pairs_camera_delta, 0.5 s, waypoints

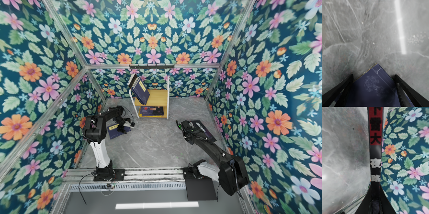R 299 194 795, 69 4 73, 52 -72 -45, 10. L -304 195 977, 27 66 70, -23 75 -62, 90. Camera 891, 0 -64 -77

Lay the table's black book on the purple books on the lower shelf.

R: position x=-74 y=-17 z=-2 rotation rx=+1.0 ry=-5.1 rz=-13.1 grip=-10 | L: position x=-39 y=-11 z=+11 rotation rx=-1.5 ry=-4.4 rz=-7.3 grip=-1
